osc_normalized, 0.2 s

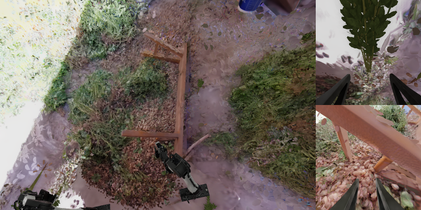R 392 -152 112, 87 29 -41, 31 -95 -1, 37. L 175 706 59, 12 -8 -99, 46 89 -2, 85. Camera 70 -101 1520, 44 -8 -89, -18 -98 0

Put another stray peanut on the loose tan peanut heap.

[-0.086, -0.128, 0.078, 0.018, 0.075, -0.077, 0.20, 0.000, 0.000, 0.000, 0.000, 0.000, 0.000, -0.80]
